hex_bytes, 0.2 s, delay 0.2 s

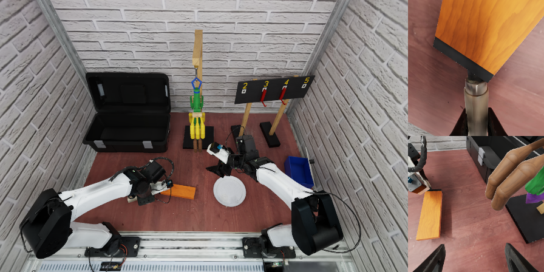R 44 735 440, -79 52 31, 32 -8 94, 72. L -240 848 340, -14 96 24, 32 27 -91, 22. Camera 904, 1 79 62, 100 -1 0

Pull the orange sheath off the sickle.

7F37CD8418427E77F52BC7FD7FF7F480A7FF819FFF
